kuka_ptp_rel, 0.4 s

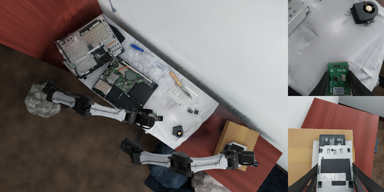R joints -50 143 138 -55 15 20, 354 -794 111, 11 -53 -84, -96 -27 4, 75. L joints -68 150 130 -39 -6 -10, 246 -266 23, 28 -44 -85, -84 -54 0, 50. Camera 282 -170 1265, 3 2 -100, 59 -81 0

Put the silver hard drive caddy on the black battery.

R: PTP_REL {A1 0.02, A2 0.47, A3 1.12, A4 -0.60, A5 0.06, A6 -0.06}
R: GRIP(59.1)
L: PTP_REL {A1 0.05, A2 -0.03, A3 -0.16, A4 0.13, A5 -0.03, A6 0.11}
L: GRIP(36.0)
